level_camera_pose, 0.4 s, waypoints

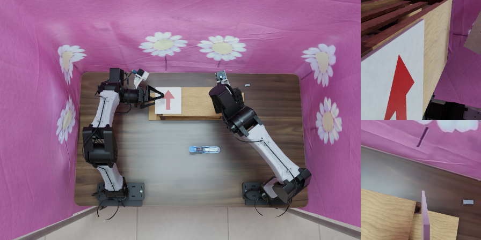R 168 1066 292, 3 77 64, 95 -21 21, 3. L -89 1176 293, 95 31 -1, 31 -95 1, 95. Camera 1314, 0 99 17, 100 0 0
R542766323503577564595479521003 L478794323595531499531405501095

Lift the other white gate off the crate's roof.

R545769323501587549600496504000
